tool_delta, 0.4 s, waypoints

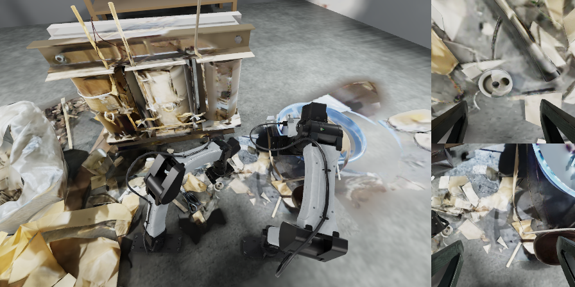R 257 520 395, 0 87 49, 100 0 -1, 98. L 15 762 403, 0 100 0, 83 0 56, 75. Camera 829, -1 78 63, 100 1 0

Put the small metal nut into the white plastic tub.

R500500500 L499490505503500500501
